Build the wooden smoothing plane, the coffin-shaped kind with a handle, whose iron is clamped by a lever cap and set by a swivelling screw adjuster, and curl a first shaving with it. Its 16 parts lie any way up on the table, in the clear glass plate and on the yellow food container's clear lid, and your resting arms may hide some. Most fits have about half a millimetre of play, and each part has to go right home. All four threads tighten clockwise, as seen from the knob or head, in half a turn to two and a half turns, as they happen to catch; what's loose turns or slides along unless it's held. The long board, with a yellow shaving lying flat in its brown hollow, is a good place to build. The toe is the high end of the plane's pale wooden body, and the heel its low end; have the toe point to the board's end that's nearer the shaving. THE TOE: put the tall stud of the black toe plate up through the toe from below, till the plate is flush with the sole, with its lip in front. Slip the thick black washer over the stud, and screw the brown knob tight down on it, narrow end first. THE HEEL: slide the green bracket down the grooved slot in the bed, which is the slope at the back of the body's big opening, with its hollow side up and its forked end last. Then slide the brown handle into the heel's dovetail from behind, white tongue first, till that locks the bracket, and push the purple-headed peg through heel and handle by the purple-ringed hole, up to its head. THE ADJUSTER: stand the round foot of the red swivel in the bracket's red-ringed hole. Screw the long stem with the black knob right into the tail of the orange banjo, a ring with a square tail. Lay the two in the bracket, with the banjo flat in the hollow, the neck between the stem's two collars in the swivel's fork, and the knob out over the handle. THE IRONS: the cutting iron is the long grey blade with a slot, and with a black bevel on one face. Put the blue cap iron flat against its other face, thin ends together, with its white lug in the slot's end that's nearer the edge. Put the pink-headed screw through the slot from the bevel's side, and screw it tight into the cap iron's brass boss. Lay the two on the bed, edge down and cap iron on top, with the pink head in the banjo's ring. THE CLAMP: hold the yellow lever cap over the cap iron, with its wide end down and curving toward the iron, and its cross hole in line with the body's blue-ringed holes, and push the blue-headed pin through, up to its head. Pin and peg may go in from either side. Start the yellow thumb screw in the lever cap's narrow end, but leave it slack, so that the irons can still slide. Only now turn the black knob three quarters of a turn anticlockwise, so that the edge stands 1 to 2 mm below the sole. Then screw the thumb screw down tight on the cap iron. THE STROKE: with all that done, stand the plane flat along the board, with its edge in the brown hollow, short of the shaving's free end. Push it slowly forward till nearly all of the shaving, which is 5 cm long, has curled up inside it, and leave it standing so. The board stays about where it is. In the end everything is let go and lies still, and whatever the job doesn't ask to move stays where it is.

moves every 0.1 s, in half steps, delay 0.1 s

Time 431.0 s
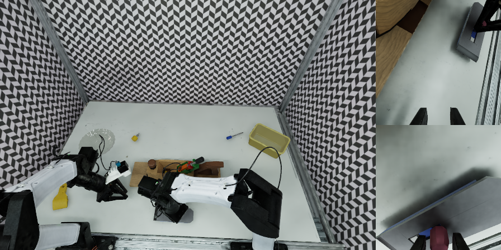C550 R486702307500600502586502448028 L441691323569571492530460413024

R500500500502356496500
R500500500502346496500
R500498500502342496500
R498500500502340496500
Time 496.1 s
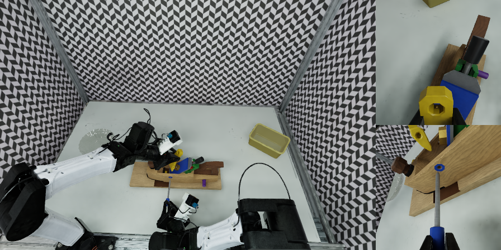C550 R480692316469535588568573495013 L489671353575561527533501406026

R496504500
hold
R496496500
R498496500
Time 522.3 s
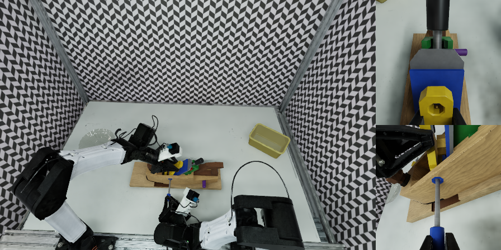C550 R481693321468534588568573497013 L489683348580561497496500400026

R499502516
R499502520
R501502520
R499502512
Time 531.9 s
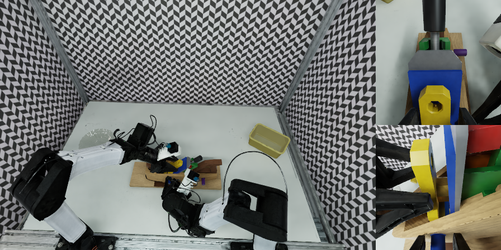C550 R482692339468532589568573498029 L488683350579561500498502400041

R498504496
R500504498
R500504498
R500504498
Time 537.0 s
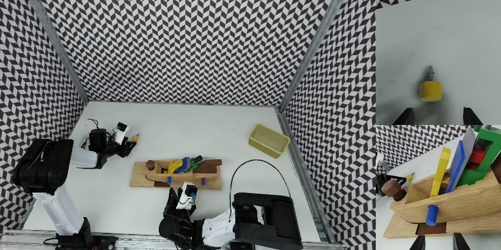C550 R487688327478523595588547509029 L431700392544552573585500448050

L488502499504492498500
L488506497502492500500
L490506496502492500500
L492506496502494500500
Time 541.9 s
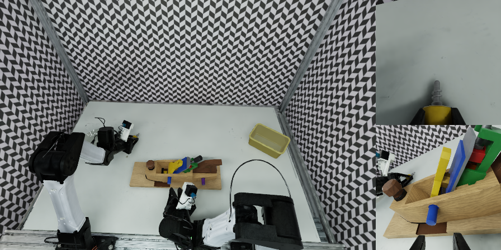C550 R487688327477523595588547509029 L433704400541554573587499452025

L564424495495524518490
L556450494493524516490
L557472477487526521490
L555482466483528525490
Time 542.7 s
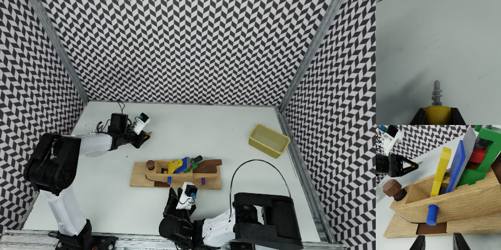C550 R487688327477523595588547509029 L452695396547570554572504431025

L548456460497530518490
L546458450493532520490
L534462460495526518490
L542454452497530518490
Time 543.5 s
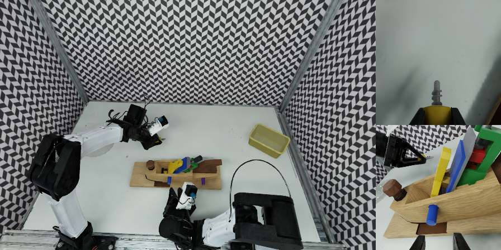C550 R487688327477523595588547509029 L468688383547582532548507413025

L524456445497528514490
L525452437495532516490
L523450429495534516490
L517454439495530514490
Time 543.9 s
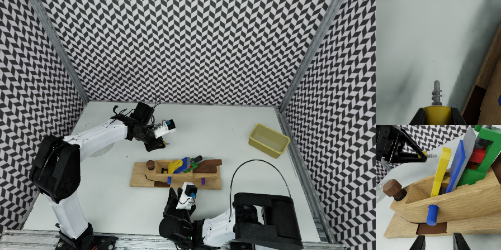C550 R487688327477523595588547509029 L473683374544587522534506406025

L517454429495532514490
L511454423493532516490
L509456432495530514490
L509456434497528512490
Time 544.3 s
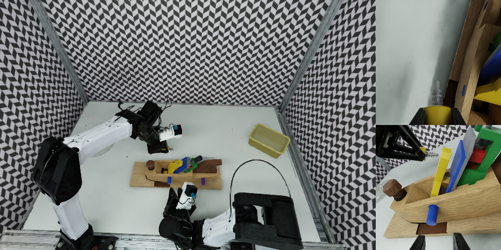C550 R487688327477523595588547509029 L478679365540591511518504402025

L501462438497526512490
L499462442496524510490
L500462450498522508490
L498464460498518506490
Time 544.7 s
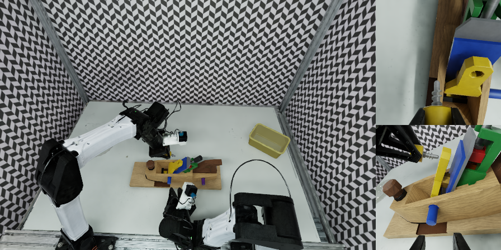C550 R487688327477523595588547509029 L480676357535594503507501400025

L499470466500514504490
L501474472500512502490
L501478474500512502490
L503476476500512502490
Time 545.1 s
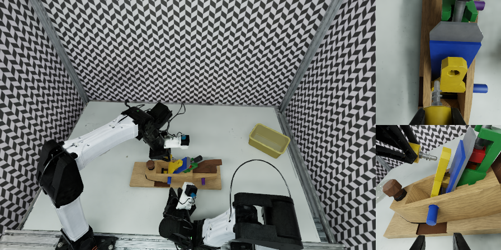C550 R487688327477523595588547509029 L481675353532595500501499400025

L505478478502510500490
L503482480500510500490
L499486484500508500490
L497486488
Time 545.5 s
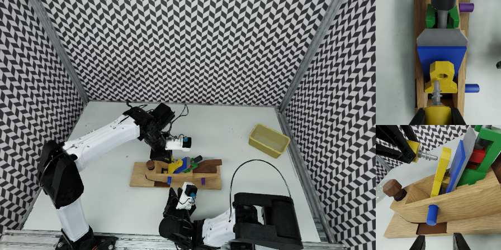C550 R487688327477523595588547509029 L482674351531595498498499400025

L498486492
L500486494
L500486494
L500486494
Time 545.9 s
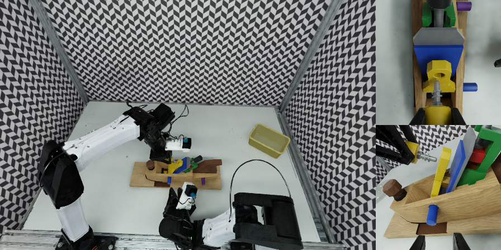C550 R487688327477523595588547509029 L482674350531595498497499400025

L500486494
L500488496
L500488498
L500490498
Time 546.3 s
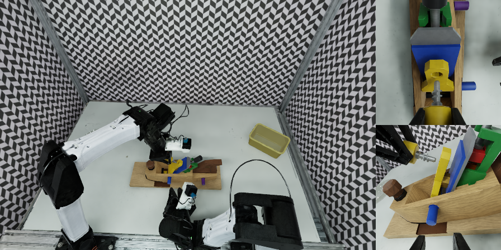C550 R487688327477523595588547509029 L482673350531595498496499400025

L500492498
hold
hold
hold
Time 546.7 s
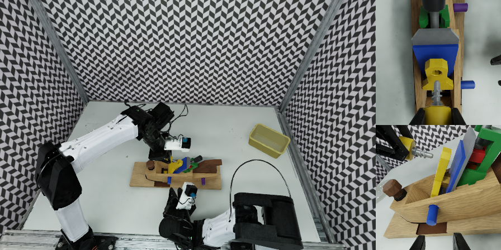C550 R487688327477523595588547509029 L482672350532595499495500400025

hold
L506506500
L510508500
L512512499
L514514501
L514516503
L516518505
L516522505
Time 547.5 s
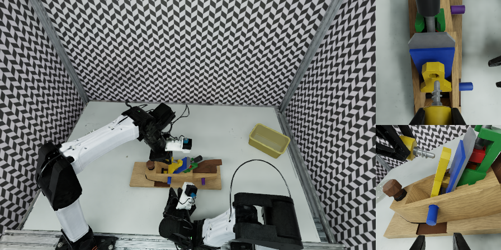C550 R487688327477523595588547509029 L483672349532595498494500400025

L518524507
L516526507
L516530507
L514530507
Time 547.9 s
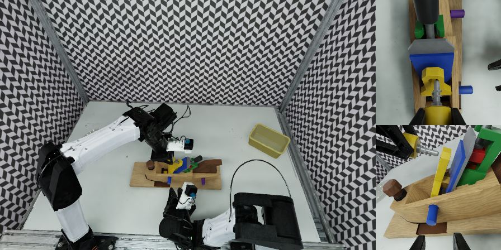C550 R487688327477523595588547509029 L484672349533594499494501400025

L514532507496496502490
L510530508496496504490
L510528508498496504490
L508528508
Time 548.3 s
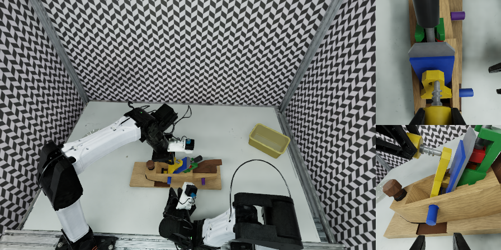C550 R487688327477523595588547509029 L485672349533594499494501400025

L508528508
L508528508
L508528508
L508528508
L500500500500500500490
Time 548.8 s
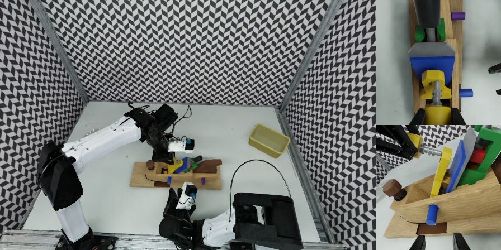C550 R487688327477523595588547509029 L485672349533594499495501400025

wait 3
L496500502
L492500504
L488502507
L486506509
L486508509
L488510507
L488510507
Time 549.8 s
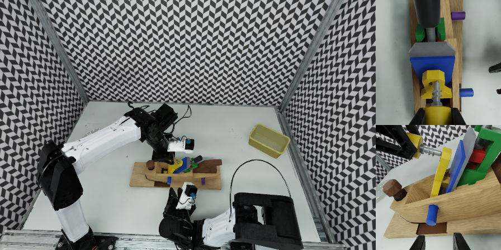C550 R487688327477523595588547509029 L485672349533594499494501400025

L488510505
L488510505
L488510503
L488508503
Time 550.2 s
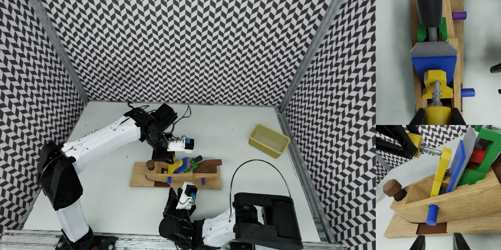C550 R487688327477523595588547509029 L484672349533594500494502400025

L490506500
L496502500
hold
hold
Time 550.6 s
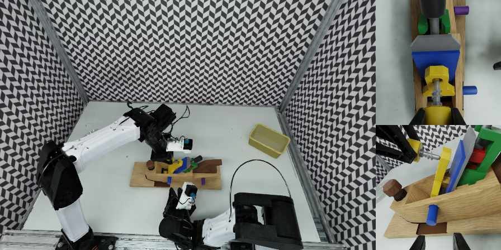C550 R487688327477523595588547509029 L483674350532595499495501400025

hold
L504500496
L506502494
L508504496
L510504496
L510504498
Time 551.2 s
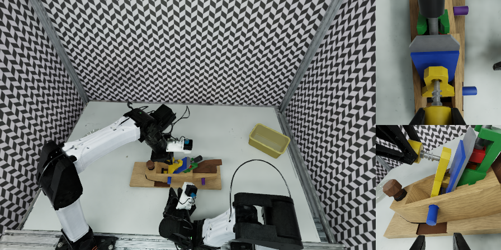C550 R487688327477523595588547509029 L483674350533594499494501400025

L512506497
L512508495
L512510495
L512510493
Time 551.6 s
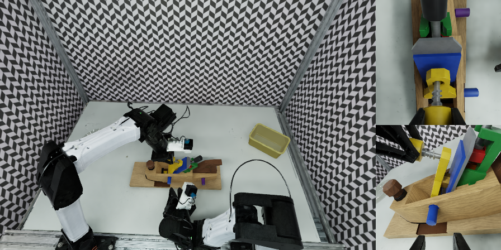C550 R487688327477523595588547509029 L484674350534594500494502400025

L510510494
L508510494
L508510496
L508510496
L506508496
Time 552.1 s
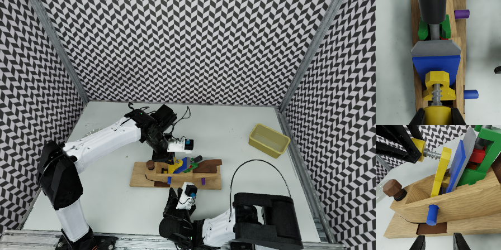C550 R487688327477523595588547509029 L485674350534594499494501400025

L502504498
hold
hold
hold
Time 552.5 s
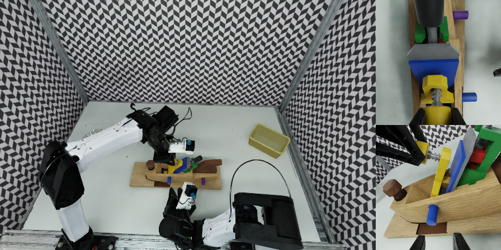C550 R487688327477523595588547509029 L485675349533594499495501400025

L498500502500500500509
hold
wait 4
L498500502500500492500
L498500504499500486500
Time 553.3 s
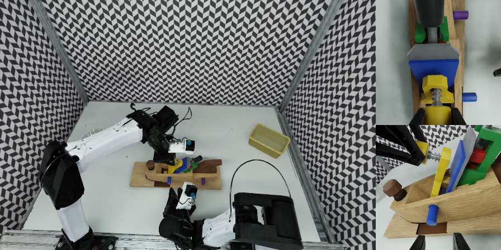C550 R487688327477523595588547509029 L485675349533594499495501400026

L500498502499500474500
L500490498501502466500
L500488498502502460500
L502486498502502458500
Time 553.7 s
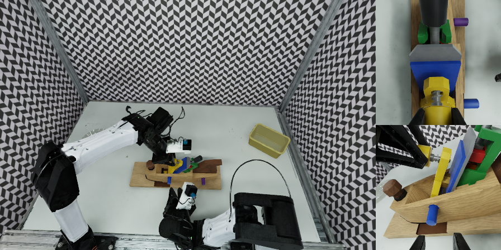C550 R487688327477523595588547509029 L485677350546589498496500400026

L504484500502504456500
L506482500502504454500
L508480500502504454500
L510478500504504454500
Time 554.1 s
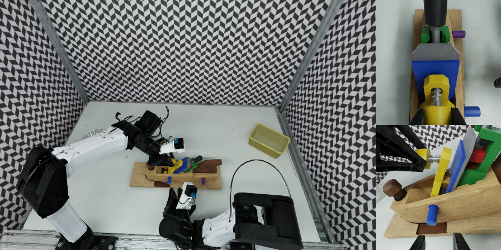C550 R487688327477523595588547509029 L484677350563578498497499400026

L514478499504504458500
L516476499504506460500
L514474499505504470500
L514474501505504478500
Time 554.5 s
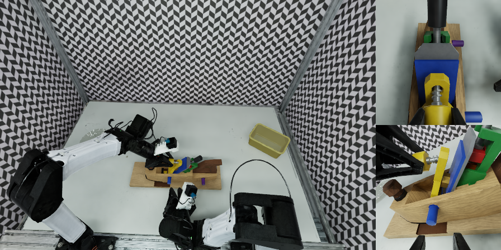C550 R487688327477523595588547509029 L484678350574567497498498400026

L514474501505504486500
L512474501505504488500
L512474501505504488500
L512474501505504488500
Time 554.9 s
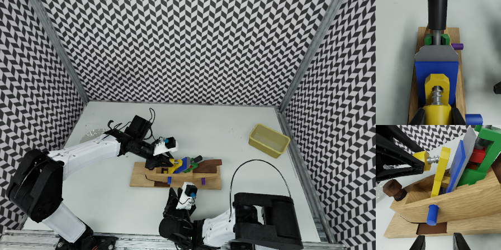C550 R487688327477523595588547509029 L484678350575566497498498400026

L512474501506504490500
L510476502506504490500
L510476502506504490500
L510478502506504492500
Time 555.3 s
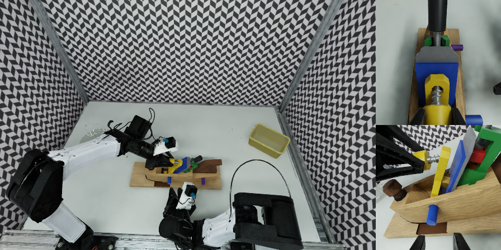C550 R487688327477523595588547509029 L484677350576565497497498400026

L510478502506504492500
L508478502506504492500
L508480502506502492500
L508480502506502494500
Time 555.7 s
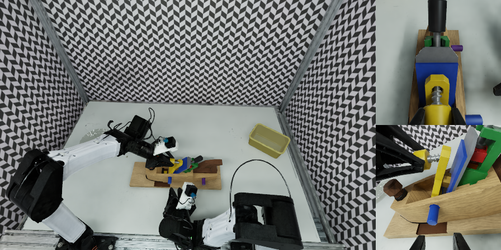C550 R487688327477523595588547509029 L485677350577564497497499400026

L506484500504502494500
L506486500
L504486500
L504488500
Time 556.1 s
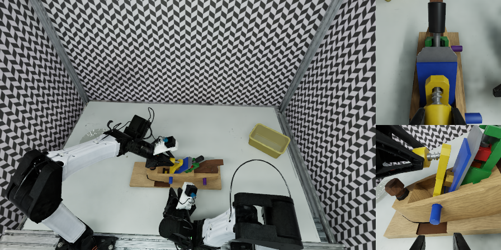C550 R487688327477523595588547509029 L486675350579562497496501400026

hold
L496516502496498508500
L494520502496496508500
L494518502496496508500
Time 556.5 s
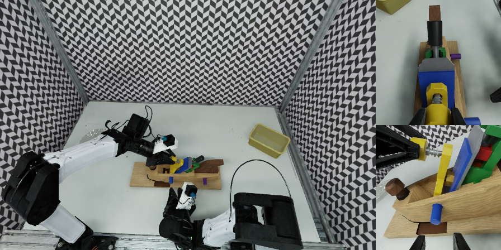C550 R487688327477523595588547509029 L486672350580559497495503400026

L494518502496496508490
L494518502496498508490
L494518502496498508490
L494518502496498508490
L494518502496496508490
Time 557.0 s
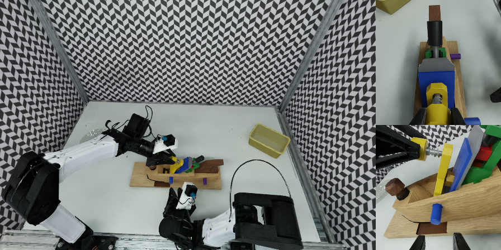C550 R487688327477523595588547509029 L486672350580559497495502400025

L494516500498496508490
L492516500498496506490
L492514500498498506490
L494512500496498504490
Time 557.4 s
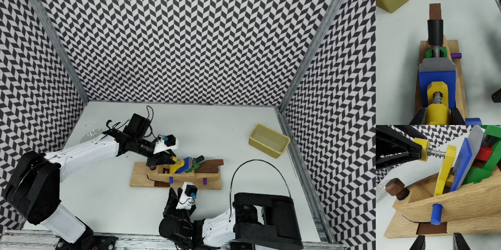C550 R487688327477523595588547509029 L486673350580560498495503400025

L494512498
L494510498
L496506498
L496504498
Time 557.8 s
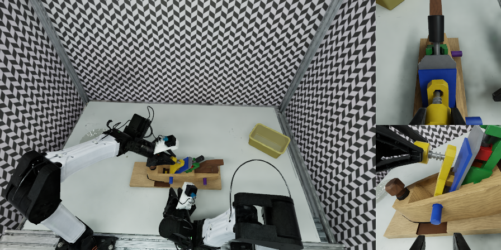C550 R487688327477523595588547509029 L486674350579561498495502400025

L498504496
L498504496
L498504496
L498504498
L498504496
L498504496
L498504496
L498504496
L498504496
L498504496
L498504496
L498504496
L498504496
L498504496
L498504496
L498504496
L498504496
L504500494506502510490
L510498494513504517490
L508498496515504519490
L510500498527514515490
L508502498534524508490
L506504500542530506490
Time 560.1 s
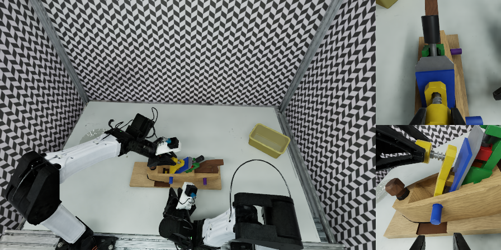C550 R487688327477523595588547509029 L488674349576565498489510401025

L504504504546532504490
L504502504548534504490
L504502504550536504490
L504504504550536504490
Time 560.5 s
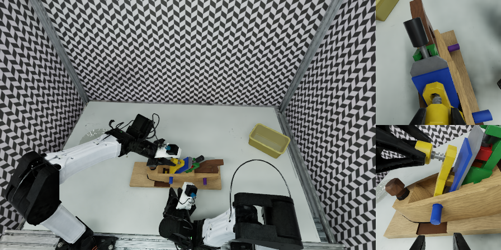C550 R487688327477523595588547509029 L488674348575566499474528407025

L506504504552538504490
L506504504552538502490
L508506504552538502490
L508506504552538502490
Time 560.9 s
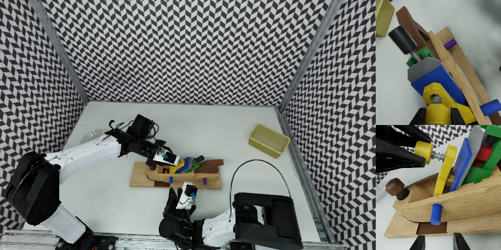C550 R487688327477523595588547509029 L488674348576566499459546421025

L508506504552538502490
L508508504552538502490
L510508504552538502490
L510506506540528500490
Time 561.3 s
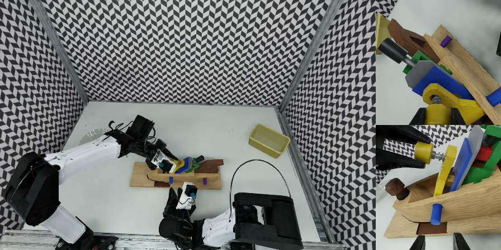C550 R487688327477523595588547509029 L487674348576565499447561442025

L510506506528518501490
L510506506518510501490
L510506506512504501490
L510506506510502502490
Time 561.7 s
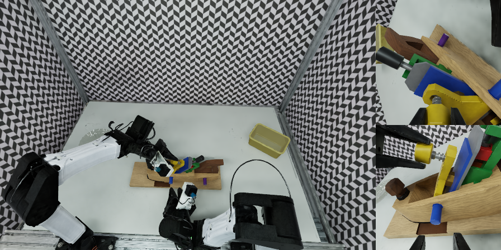C550 R487688327477523595588547509029 L487674347576565499443566451025

L510506506508502502490
L510506506508502502490
L510506506508502502490
L510506506506500502490
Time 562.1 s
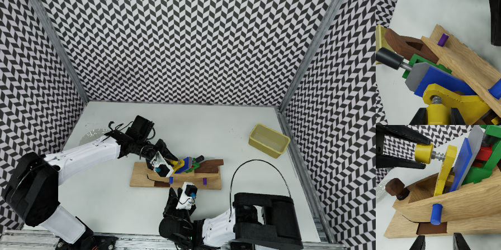C550 R487688327477523595588547509029 L487674347576565499443566452025

L510506506506500502490
L510506506
L508506504
L508506504
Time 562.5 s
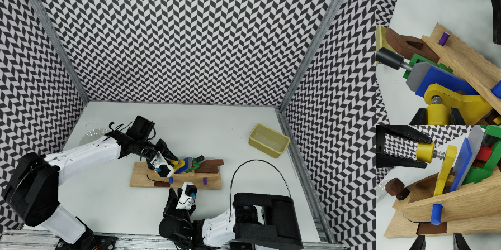C550 R487688327477523595588547509029 L488675348575566501442567453025

L504502502
hold
hold
L500500502500500500519
